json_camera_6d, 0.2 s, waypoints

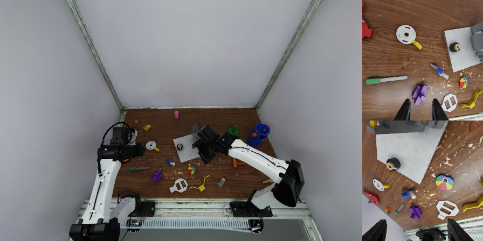R 95 182 800, -32 40 86, 56 81 -17, 76. L -212 160 767, 25 18 95, 95 -24 -20, 28. Camera 910, -2 -64 -77
{"right": {"position": [0.095, 0.182, 0.800], "rotation": [0.762, -0.430, 0.484, 0.563, 0.810, -0.166], "gripper": 0.076}, "left": {"position": [-0.212, 0.160, 0.767], "rotation": [-0.196, -0.953, 0.231, 0.949, -0.244, -0.202], "gripper": 0.028}}

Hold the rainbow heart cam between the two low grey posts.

{"right": {"position": [0.077, 0.207, 0.815], "rotation": [0.832, -0.368, 0.415, 0.512, 0.797, -0.320], "gripper": 0.076}, "left": {"position": [-0.222, 0.143, 0.759], "rotation": [-0.060, -0.997, 0.050, 0.966, -0.071, -0.249], "gripper": 0.028}}
